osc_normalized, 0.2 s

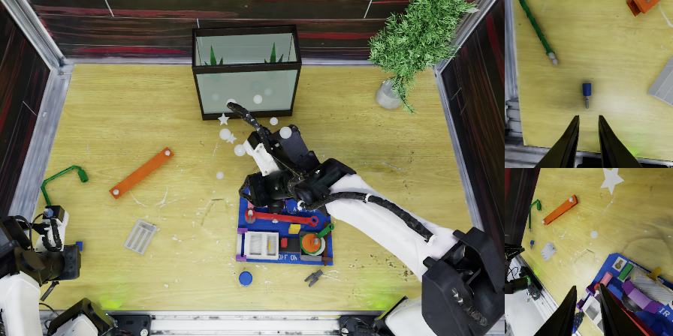R 285 -6 127, 19 59 -78, 45 -76 -47, 31. L 149 388 54, 30 5 -95, 8 -100 -3, 25. Camera 4 -5 857, 42 -1 -91, 0 -100 1

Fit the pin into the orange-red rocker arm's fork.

[0.001, 0.004, 0.006, 0.002, -0.001, 0.007, 0.31, 0.002, 0.002, -0.005, -0.012, 0.015, 0.001, 0.44]
